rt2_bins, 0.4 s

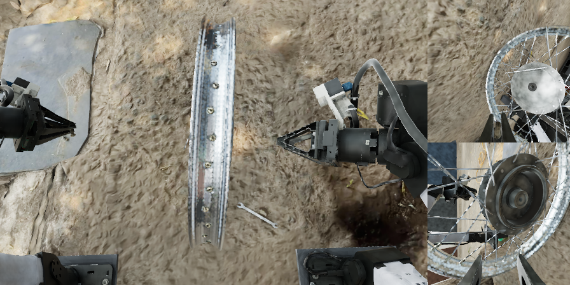R 236 -143 358, 22 87 -45, 10 -48 -87, 38. L 308 292 284, 20 -69 -69, 40 -59 70, 7. Camera 60 -1 870, 33 -2 -94, -3 -100 1

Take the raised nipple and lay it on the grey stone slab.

0 138 107 97 100 135 123 146 143 153 93 145 143 124 255
